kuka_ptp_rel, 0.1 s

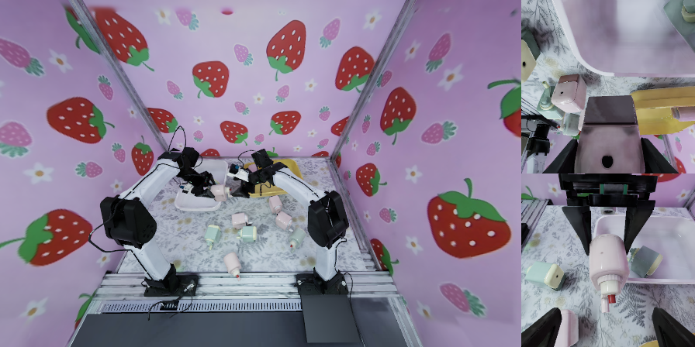R joints 32 112 95 -34 -46 -41, 358 56 213, 0 85 -53, 100 -1 -1, 84. L joints -9 108 98 -75 28 -100, 357 169 176, 0 -49 -87, 100 -1 0, 55. Camera -53 -57 801, 64 0 -77, -1 -100 0

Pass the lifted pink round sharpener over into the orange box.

R: PTP_REL {A1 0.07, A2 0.21, A3 0.03, A4 0.31, A5 0.05, A6 0.09}
R: GRIP(84.3)
L: GRIP(14.9)
